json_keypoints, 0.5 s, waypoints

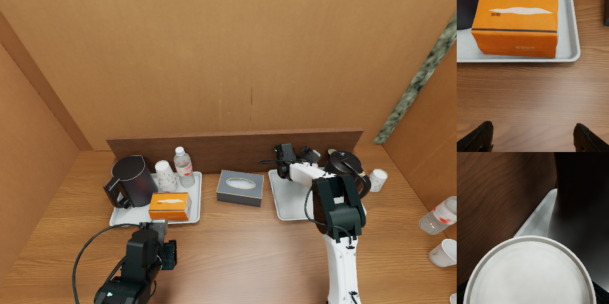R 536 -311 89, 43 -74 -51, -86 -52 3, 59. L 216 233 153, 71 1 -70, 1 -100 0, 54. Camera -43 31 820, 69 0 -73, -2 -100 -2
{"right": {"points": [484.0, -221.6, 150.1, 569.7, -290.4, 87.7, 501.9, -331.4, 90.2]}, "left": {"points": [131.0, 232.6, 237.1, 216.8, 196.2, 152.9, 216.1, 270.3, 152.8]}}

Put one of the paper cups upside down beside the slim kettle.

{"right": {"points": [483.8, -221.2, 123.0, 563.8, -292.9, 59.4, 505.3, -328.2, 62.5]}, "left": {"points": [131.2, 232.6, 237.1, 216.9, 196.0, 152.9, 216.2, 270.3, 152.7]}}
